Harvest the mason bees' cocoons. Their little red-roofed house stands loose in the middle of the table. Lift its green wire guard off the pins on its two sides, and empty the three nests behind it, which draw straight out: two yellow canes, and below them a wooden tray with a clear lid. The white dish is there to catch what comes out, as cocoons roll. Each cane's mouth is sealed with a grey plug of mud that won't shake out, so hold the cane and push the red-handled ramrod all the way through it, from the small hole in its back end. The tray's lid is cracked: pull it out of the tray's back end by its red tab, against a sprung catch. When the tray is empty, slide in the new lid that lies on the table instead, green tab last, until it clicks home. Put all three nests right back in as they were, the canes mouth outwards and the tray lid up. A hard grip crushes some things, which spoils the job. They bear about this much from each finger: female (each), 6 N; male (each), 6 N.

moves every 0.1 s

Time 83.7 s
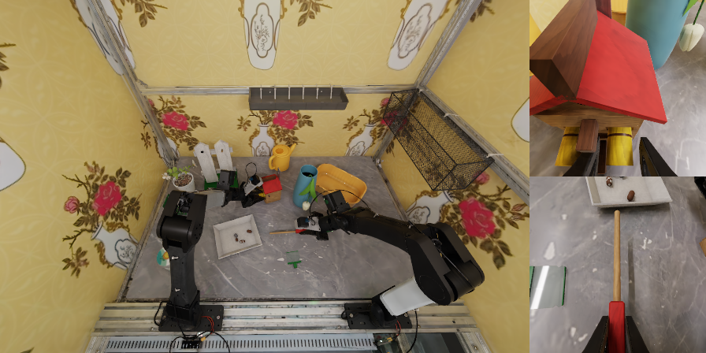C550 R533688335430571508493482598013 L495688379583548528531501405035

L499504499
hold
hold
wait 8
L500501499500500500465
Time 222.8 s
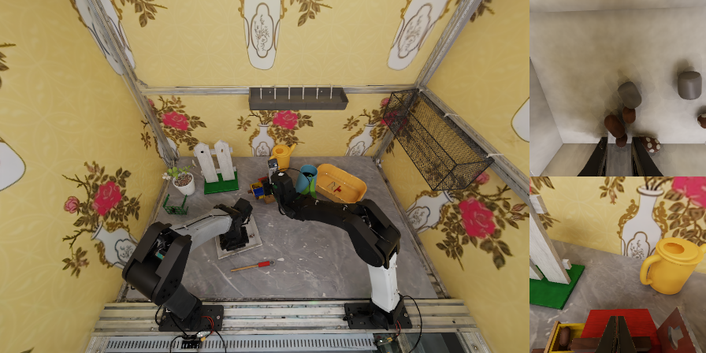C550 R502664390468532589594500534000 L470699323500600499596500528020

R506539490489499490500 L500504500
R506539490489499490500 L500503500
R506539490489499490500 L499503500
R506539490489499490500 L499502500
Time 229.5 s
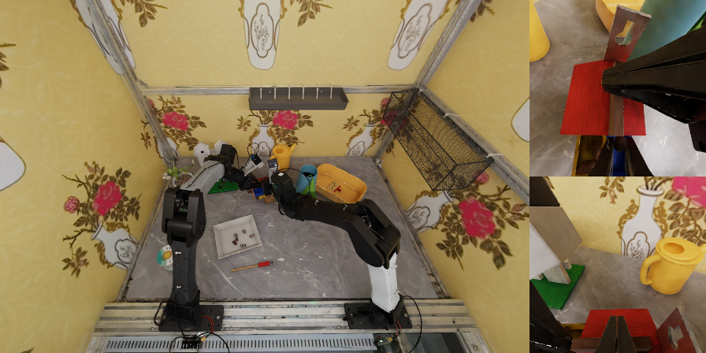C550 R502664390468532589594500534000 L493671381578562509533472410010

R506539490489499490500 L499514499
R506539490489499490500 L499513499
R507539490489499490500 L499513499
R506539490489499490500 L499513499
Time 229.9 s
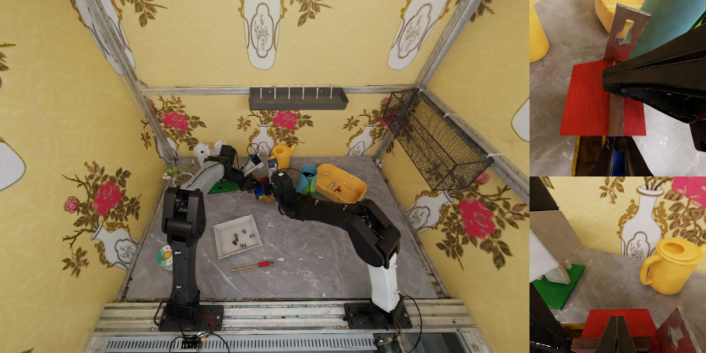C550 R502664390468532589594500534000 L493672381578562509532472410010

R506539490489499490500 L499512499
R506539490489499490500 L499510499
R506539490489499490500 L499508499
R506539490489499490500 L499506499
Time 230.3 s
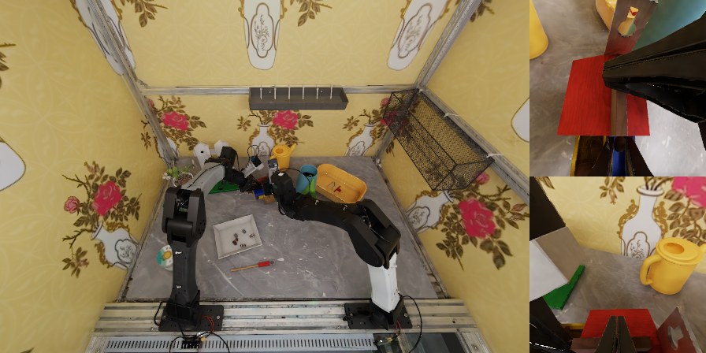C550 R502664390468532589594500534000 L493674381578562509533472410010

R506538490489499490500 L499504499
R506539490489499490500 L499502499
R506539490489499490500
R506539490489499490500
R506539490489499490500
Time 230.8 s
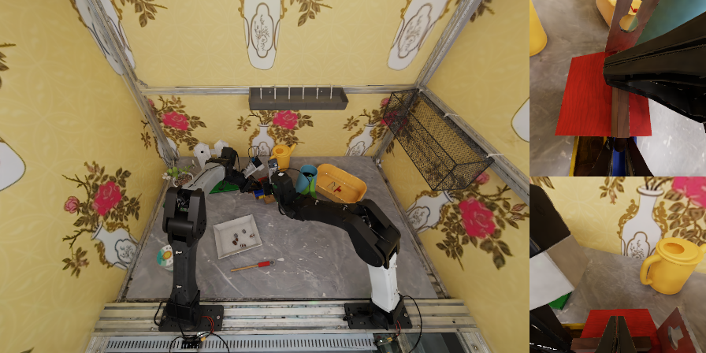C550 R502664390468532589594500534000 L493675381577563509533472410010

R506539490489499490500 L499499499499500500512
R506539490489499490500 L499499499499500500512
R507539490489499490500 L499500499499500500508
R506539490489499490500
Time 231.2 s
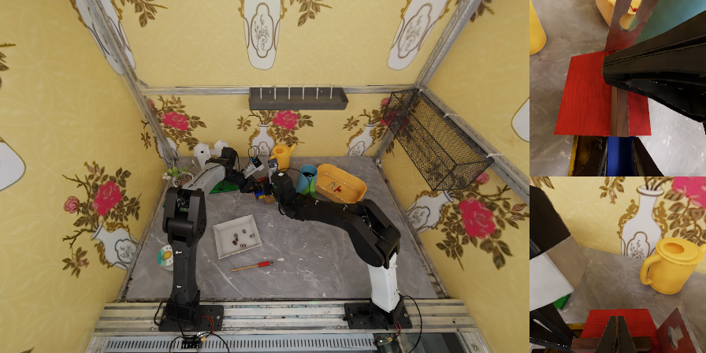C550 R502664390468532589594500534000 L493675381577563509533472410021

R506539490489499490500
R506539490489499490500
R506539490489499490500 L494486499499498500500
R507539490489499490500 L489473498499497500500
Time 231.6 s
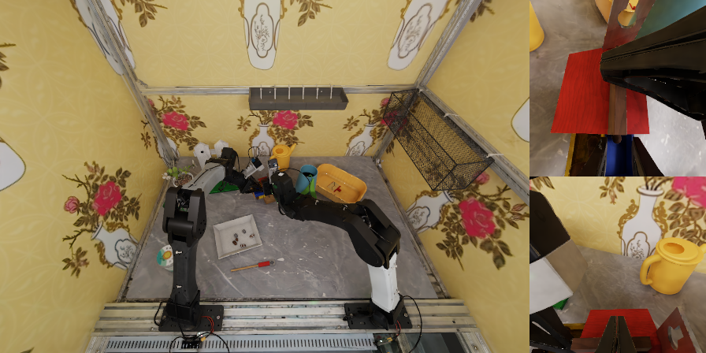C550 R502664390468532589594500534000 L493675380577564508533471410021

R506539490489499490500 L484470495498490501500
R506539490489499490500 L479467494498483503500
R506539490489499490500 L476471489498478504500
R506539490489499490500 L476473489499475505500
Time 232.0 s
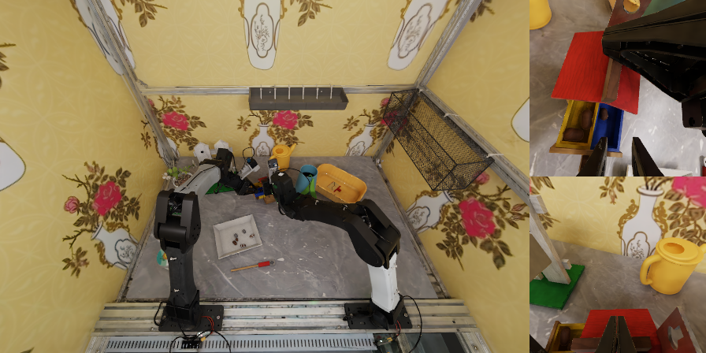C550 R502664390468532589594500534000 L488672375573568511546464419021

R506539490489499490500 L478480491500474505500
R506539490489499490500 L479487492499473506500
R506539490489499490500 L479491492499472506500
R506539490489499490500 L480492491499472506500
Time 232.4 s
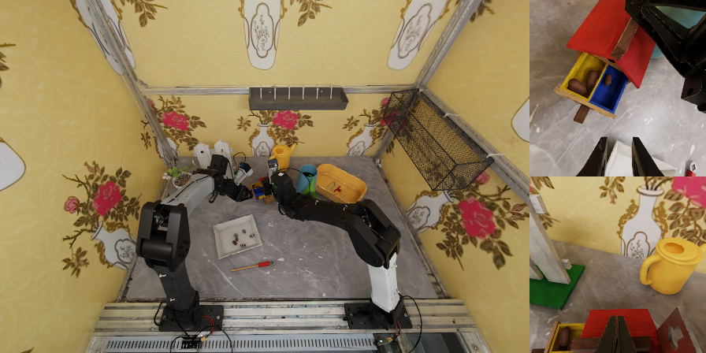C550 R502664390468532589594500534000 L482673368563575522567463436021

R506539490489499490500 L481492490500472506500
R506539490489499490500 L483492489500473506500
R506539490489499490500 L486494488500473506500
R506539490489499490500 L486495487499472506500
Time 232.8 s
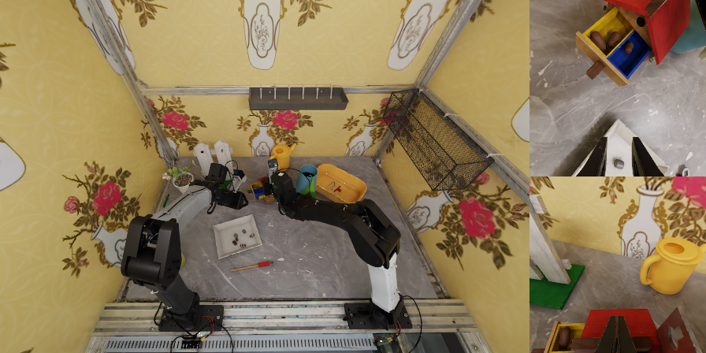C550 R502664390468532589594500534000 L477676360550581530583465456021

R506539490489499490500 L486496486499472506500
R506539490489499490500 L486496485499471506500
R506539490489499490500 L487496484499471506500
R507539490489499490500 L487497483499471506500
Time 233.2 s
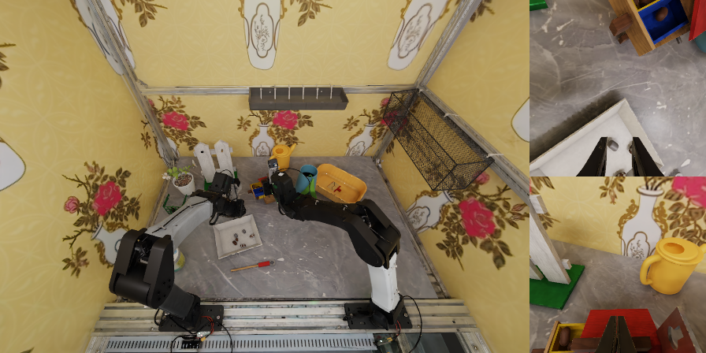C550 R502664390468532589594500534000 L475679352535587533593470480021

R507539490489499490500 L487497482498471506500
R506539490489499490500 L487498481498471507500
R506539490489499490500 L487499478497470507500
R506539490489499490500 L487500476496470507500
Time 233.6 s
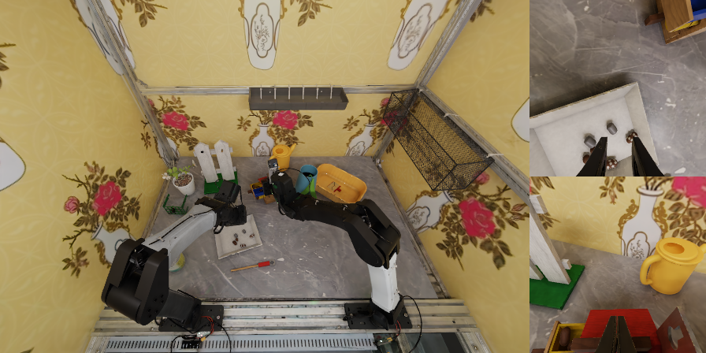C550 R502664390468532589594500534000 L474681345521592534597476504021

R506539490489499490500 L486501475495469507500
R506539490489499490500 L485501475495469507500
R506539490489499490500 L485502474496469508500
R506539490489499490500 L485502473496470508500
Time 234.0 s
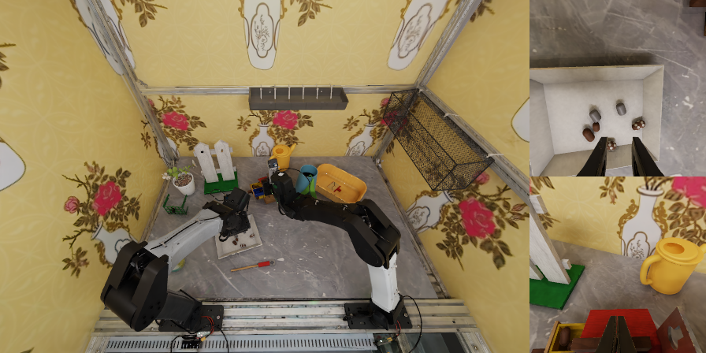C550 R502664390468532589594500534000 L473684337507595529594484530021

R506539490489499490500 L485501474496470509500
R506539490489499490500 L485502475496469509500
R506539490489499490500 L485504478496470509500
R506539490489499490500 L486506482496472509500
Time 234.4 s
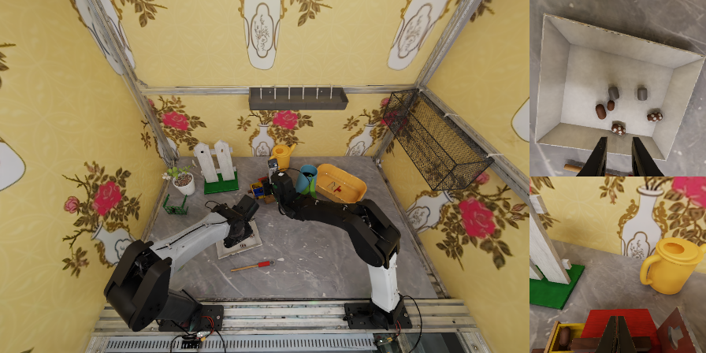C550 R502664390468532589594500534000 L472686330495597524586492550021

R506539490489499490500 L488504488498477508500
R506539490489499490500 L490502495500483506500
R506539490489499490500 L493500500502488504500
R506539490489499490500 L494500503503491503500
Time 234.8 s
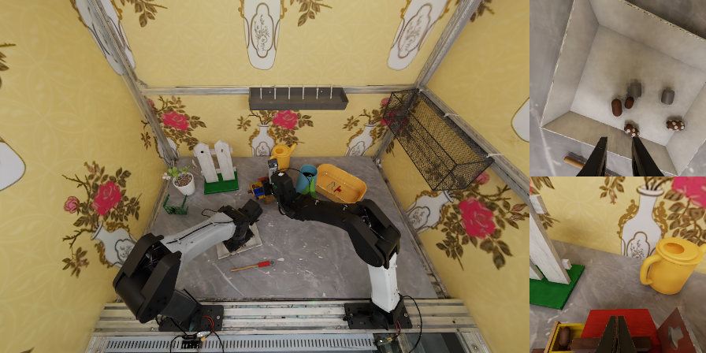C550 R502664390468532589594500534000 L470690326486598516576500565021

R506539490489499490500 L495501503503494503500
R506539490489499490500 L495502503503495503500
R506539490489499490500 L495504503503496504500
R506539490489499490500 L495504503503496504500
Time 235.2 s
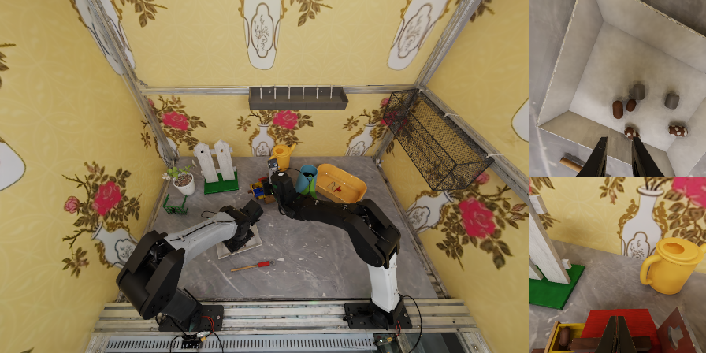C550 R502664390468532589594500534000 L470691326485598515573501568021

R507539490489499490500 L495503503503497503500
R506539490489499490500 L494500502504498503500
R506539490489499490500 L494499502504499503500
R506539490489499490500 L494498502503499503500
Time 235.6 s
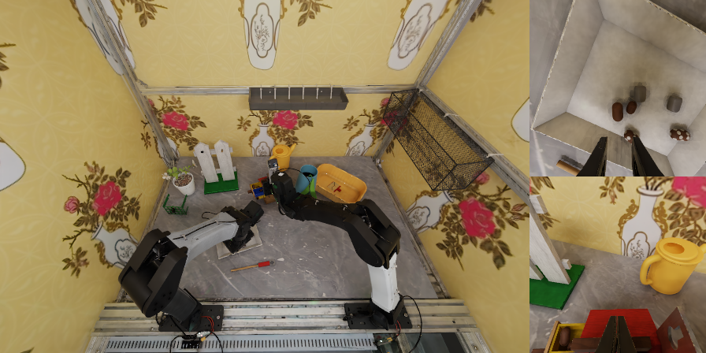C550 R502664390468532589594500534000 L470692326484598515572501569021

R506539490489499490500 L494497502503499503500
R506539490489499490500 L495497502503499503500
R506539490489499490500 L496497501502499502500
R506539490489499490500 L498498500
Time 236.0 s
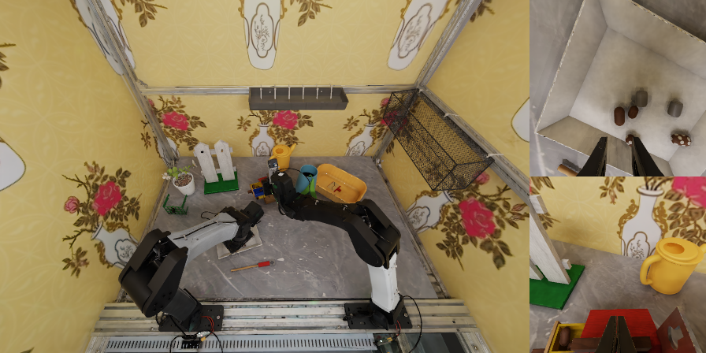C550 R502664390468532589594500534000 L469692326482597517572501570021

R506539490489499490500 L499498500
R506539490489499490500 L500498500
R506539490489499490500 L500498500
R506539490489499490500 L500498500
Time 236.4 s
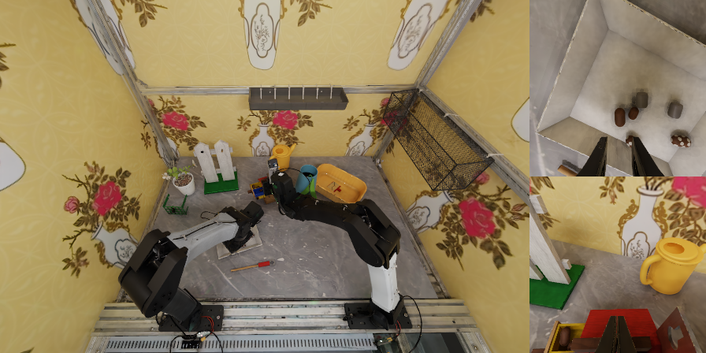C550 R502664390468532589594500534000 L469692326481597517571501570021

R506539490489499490500
R506539490489499490500
R507539490489499490500
R506539490489499490500
R506539490489499490500 L499506500500499500500
R506539490489499490500 L498511501499498500500
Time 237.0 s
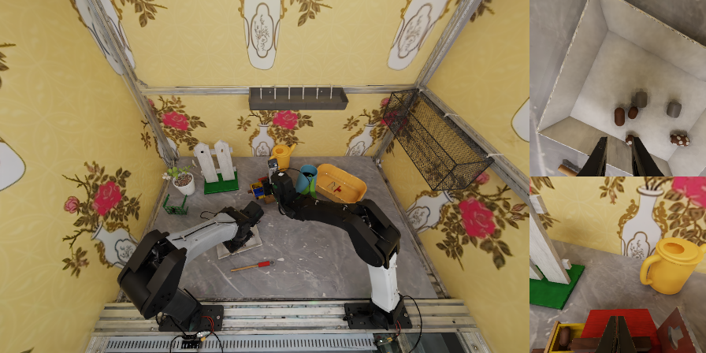C550 R502664390468532589594500534000 L469692326482597518571501570021

R506539490489499490500 L499512501
R506539490489499490500 L501513502
R506539490489499490500 L501514503500498499500
R507539490489499490500 L500516502
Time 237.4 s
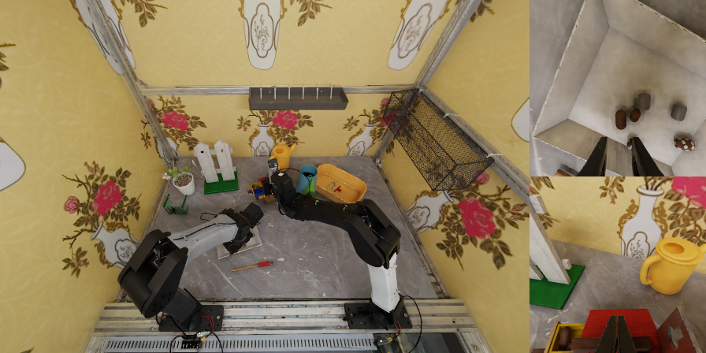C550 R502664390468532589594500534000 L469694326482597518571500570021

R507539490489499490500 L501517502
R506539490489499490500 L501517502
R506539490489499490500 L501516503
R506539490489499490500 L501513502
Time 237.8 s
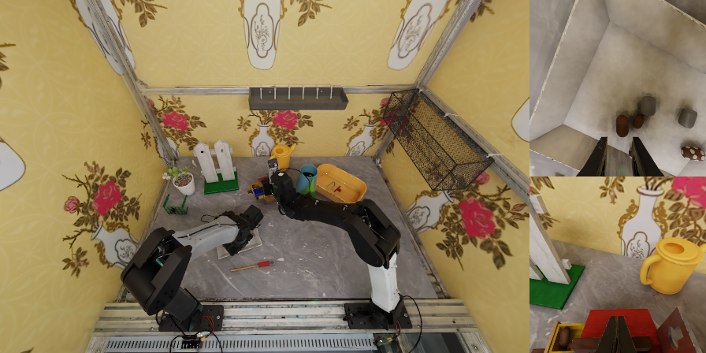C550 R502664390468532589594500534000 L469697326482597518571500571021

R506539490489499490500 L501510503
R506539490489499490500 L501508502
R506539490489499490500 L500508501
R506539490489499490500 L500508501
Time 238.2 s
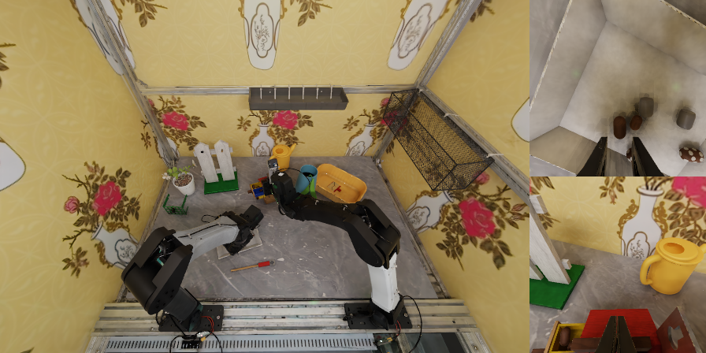C550 R502664390468532589594500534000 L469697326482597519571499571021

R506539490489499490500 L500508501
R506539490489499490500 L499507500
R506539490489499490500 L500504500
R506539490489499490500
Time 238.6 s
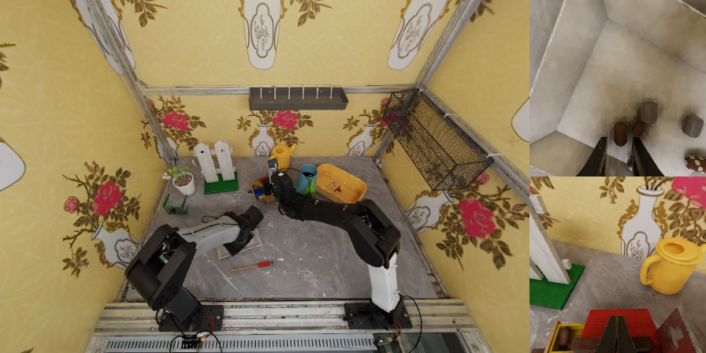C550 R502664390468532589594500534000 L469699327481597517570501571021

R506539490489499490500
R506539490489499490500
R506539490489499490500
R506539490489499490500 L499500501
R506539490489499490500 L498500502
R507539490489499490500 L497500503
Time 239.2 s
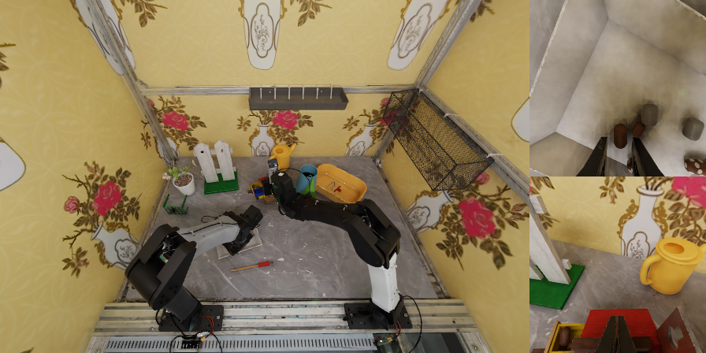C550 R502664390468532589594500534000 L468699327482597517569500572021

R507539490489499490500 L497501504
R506539490489499490500 L498500503
R506539490489499490500 L499500502
R506539490489499490500
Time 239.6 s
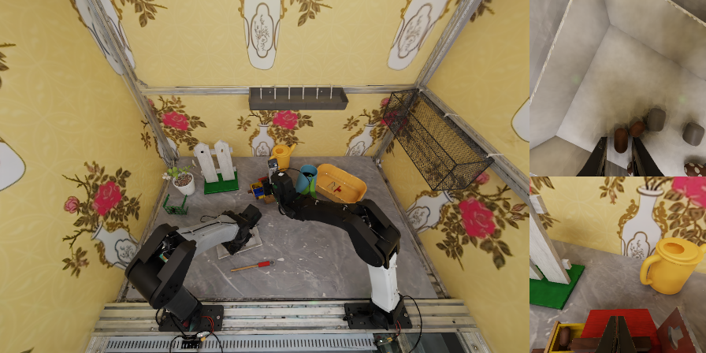C550 R502664390468532589594500534000 L468700327482597517569500573021

R506539490489499490500
R506539490489499490500
R506539490489499490500
R506539490489499490500
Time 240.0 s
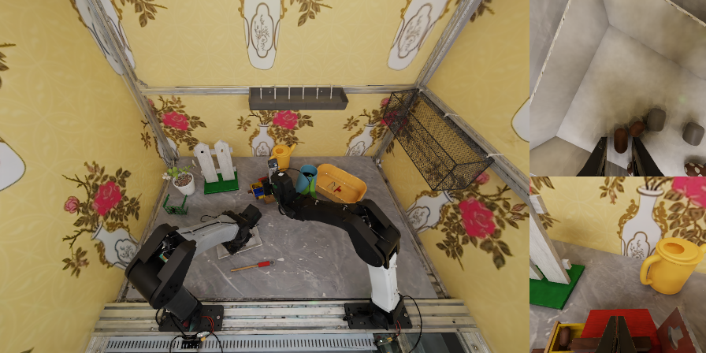C550 R502664390468532589594500534000 L468700327482597517569501572021

R506539490489499490500
R506539490489499490500
R506539490489499490500 L500498501
R506539490489499490500 L500498501
R506539490489499490500
R506539490489499490500 L500498501500501501489
R506539490489499490500 L500498501500501501490
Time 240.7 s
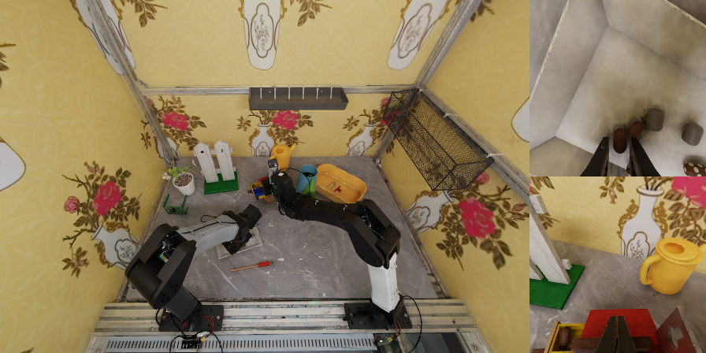C550 R502664390468532589594500534000 L468700328482597517569500572015

R506539490489499490500 L499498501500501501494
R506539490489499490500
R506539490489499490500
R506539490489499490500
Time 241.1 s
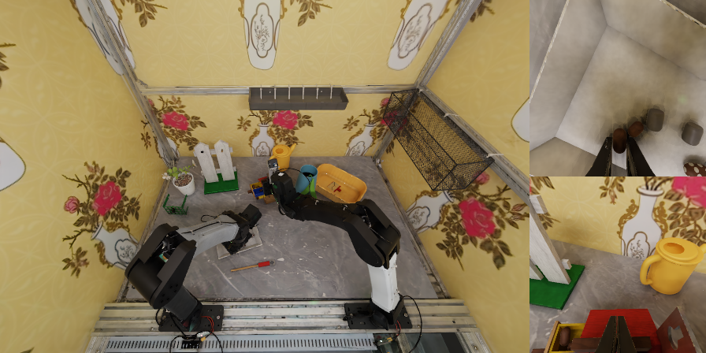C550 R502664390468532589594500534000 L468700328482597517570500572012

R506539490489499490500 L500484501
R506539490489499490500 L500469500
R506539490489499490500 L502462508503507498500
R506539490489499490500 L503461513505514496500
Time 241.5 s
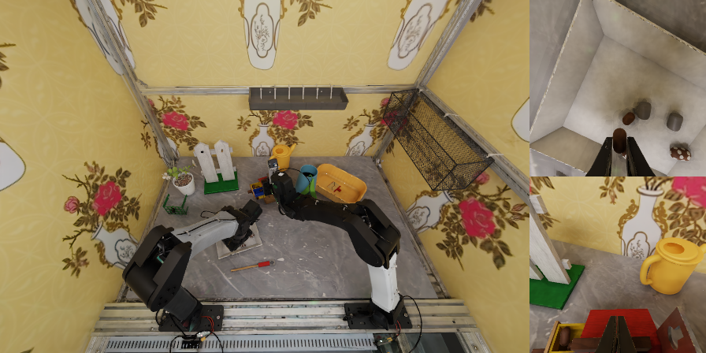C550 R502664390468532589594500534000 L468694329482597517571501571012

R506539490489499490500 L503467519506520495500
R507539490489499490500 L506474524506524495500
R507539490489499490500 L509478528507526494500
R506539490489499490500 L512479532508528492500
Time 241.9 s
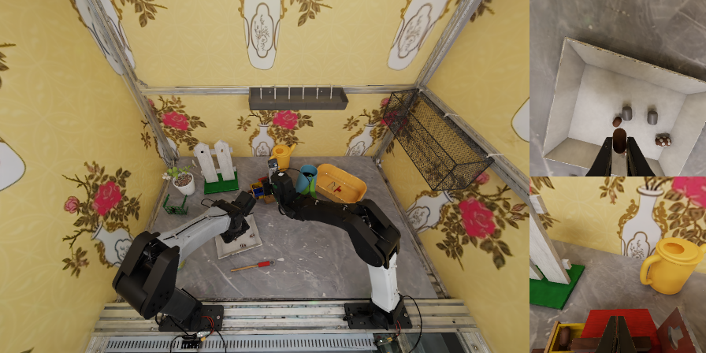C550 R502664390468532589594500534000 L467687335489597522584497554012

R506539490489499490500 L514477536510529491500
R506539490489499490500 L516475539512529490500
R506539490489499490500 L517474540513530490500
R506539490489499490500 L517474541513530489500
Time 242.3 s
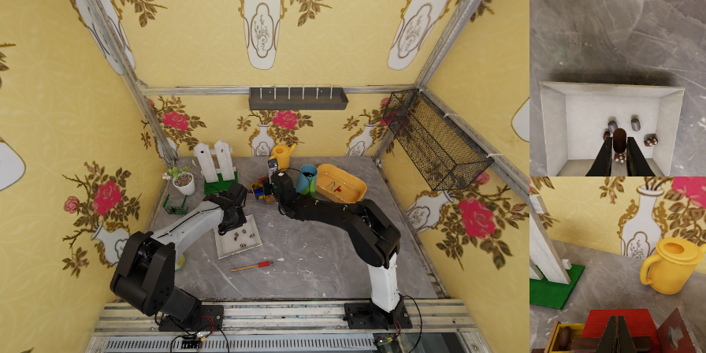C550 R502664390468532589594500534000 L467684342499596527593491535012

R506539490489499490500 L517474541513530489500
R506539490489499490500 L517476541512530490500
R506539490489499490500 L519479540512530491500
R506539490489499490500 L520479539512531491500
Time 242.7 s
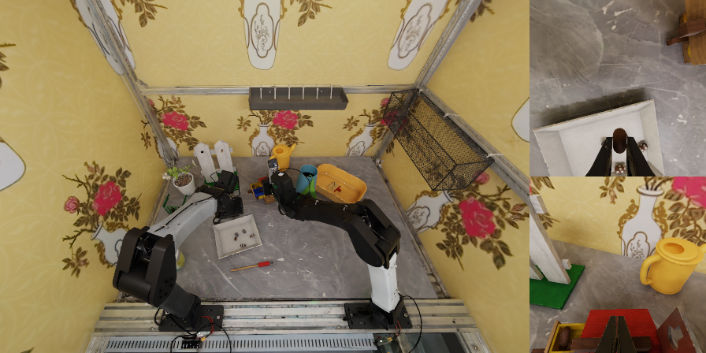C550 R502664390468532589594500534000 L469679353515594531598482507012

R506539490489499490500 L520477538512531490500
R506539490489499490500 L521475539513531490500
R506539490489499490500 L523475538513530490500
R506539490489499490500 L524477535513530490500
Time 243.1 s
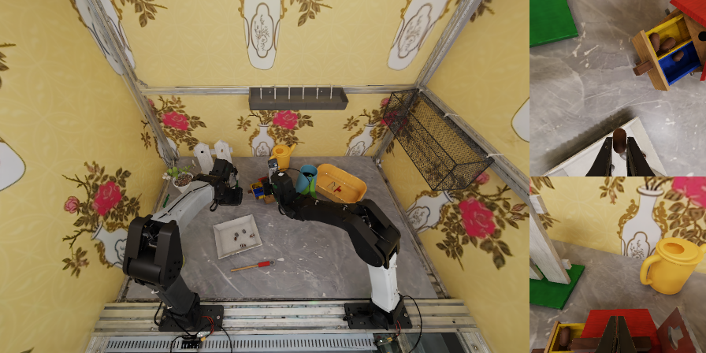C550 R502664390468532589594500534000 L472674364530590533595475480012

R506539490489499490500 L526478533512530491500
R506539490489499490500 L527478532511530491500
R506539490489499490500 L529478532511530491500
R506539490489499490500 L530480530511529491500
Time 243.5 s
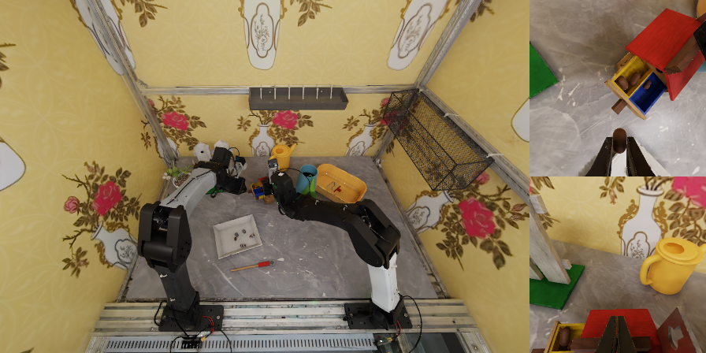C550 R502664390468532589594500534000 L477670375543585530585473455012

R506539490489499490500 L524485519508523492500
R507539490489499490500 L523488515507520492500
R507539490489499490500 L522490513506519492500
R506539490489499490500 L522489516507517492500
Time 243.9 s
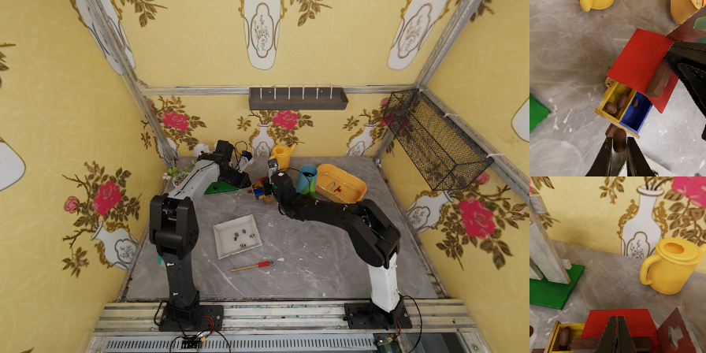C550 R502664390468532589594500534000 L482668381552582525574472439012

R506539490489499490500 L519491513506515493500
R506539490489499490500 L517494509506513493500
R506539490489499490500 L515495508505512493500
R506539490489499490500 L515496508505511493500
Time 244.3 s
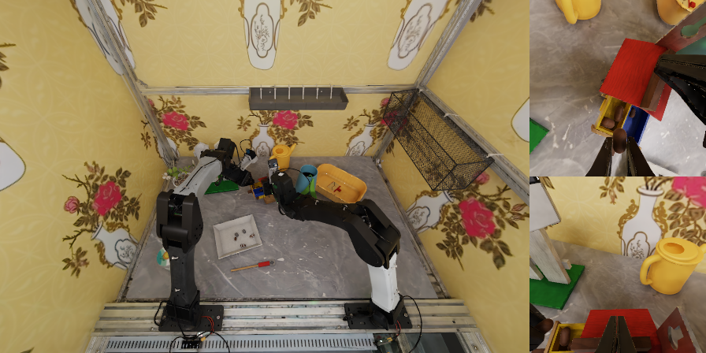C550 R502664390468532589594500534000 L485669383556580521566472431012

R506539490489499490500 L514497509505511493500
R506539490489499490500 L514497508505510493500
R506538490489499490500 L514497508506510493500
R506539490489499490500 L512495507505508494500
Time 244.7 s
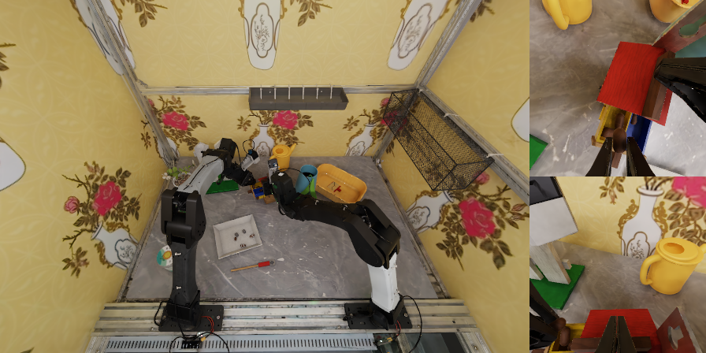C550 R502664390468532589594500534000 L486671385559579518561472426012

R506539490489499490500 L511493506505506494500
R506539490489499490500 L510491505504504494500
R506539490489499490500 L509491504504503494500
R506539490489499490500 L509491504503503495500
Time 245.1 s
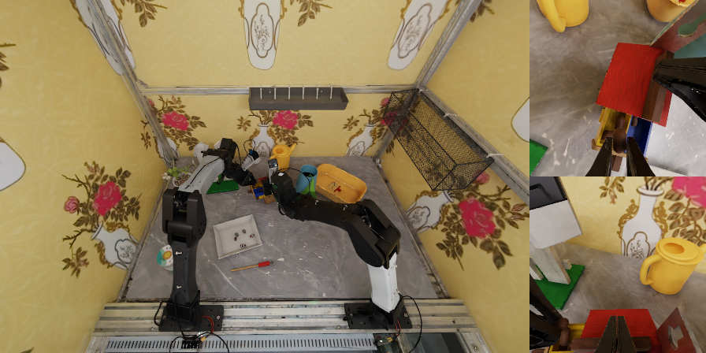C550 R502664390468532589594500534000 L487671385560578517559472424012

R506539490489499490500 L509491504503503495500
R506539490489499490500 L508492504503502495500
R506539490489499490500 L506496503502502496500
R506539490489499490500 L504498502
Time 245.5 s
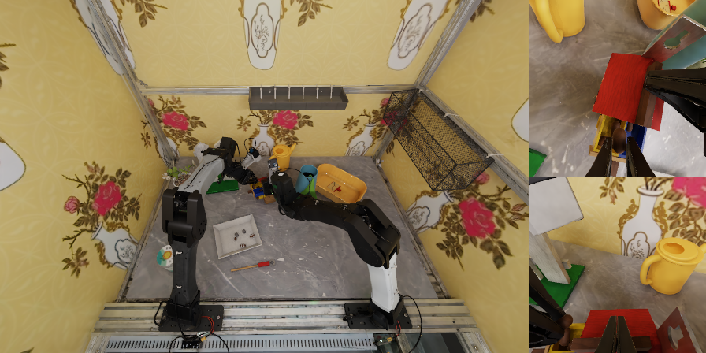C550 R502664390468532589594500534000 L488668386563576518556471422012

R506539490489499490500 L502500502
R506539490489499490500 L501501502
R506539490489499490500 L500501501
R506539490489499490500
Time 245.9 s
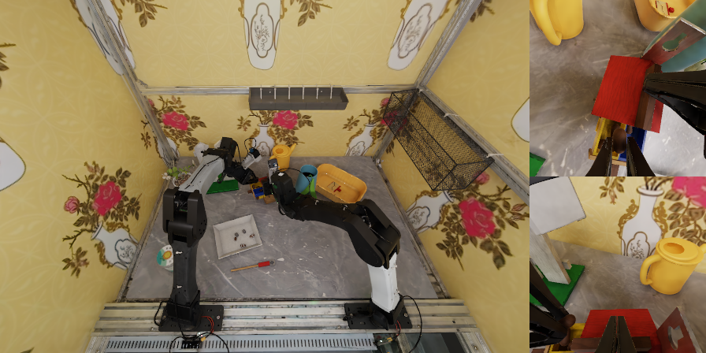C550 R502664390468532589594500534000 L489669386564575518555471422012

R506539490489499490500
R507539490489499490500
R506539490489499490500 L499505501
R506539490489499490500 L499508501
R506539490489499490500 L498512501
R506539490489499490500 L498514499
R506539490489499490500 L497517497
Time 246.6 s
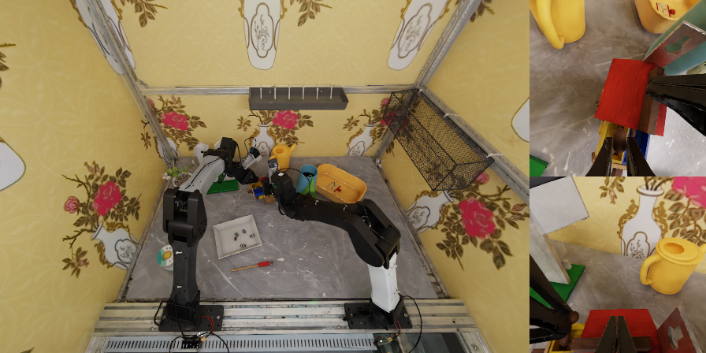C550 R502664390468532589594500534000 L489669387564574519555473421012

R506539490489499490500 L498517497
R507539490489499490500 L498518497
R507539490489499490500 L498516497
R506539490489499490500 L498514497
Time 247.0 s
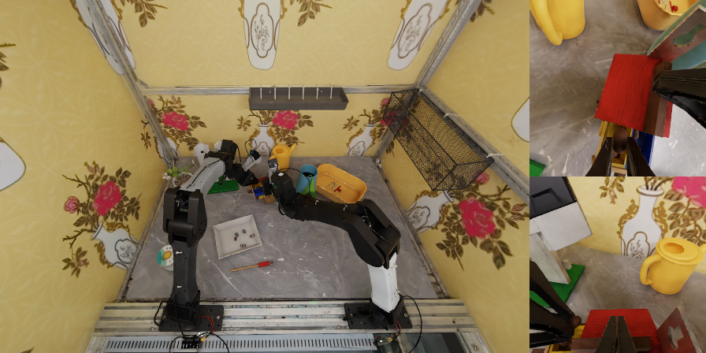C550 R502664390468532589594500534000 L489672387564574519555473421012

R506539490489499490500 L498511497
R506539490489499490500 L497509497
R506539490489499490500 L497510496
R506539490489499490500 L497510496497499501500
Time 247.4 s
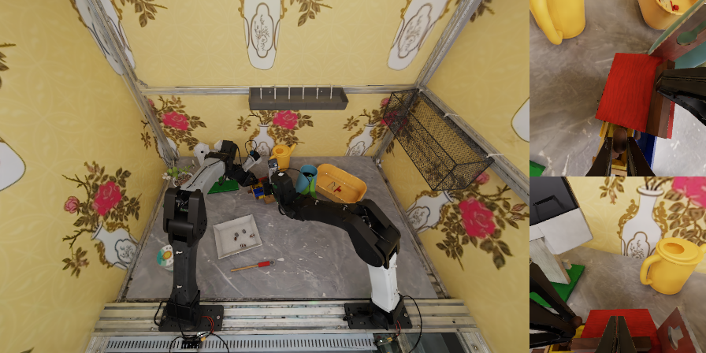C550 R502664390468532589594500534000 L489673387564574519555472421012

R506539490489499490500 L498508496
R506539490489499490500 L498504499
R506539490489499490500 L498502500
R506539490489499490500
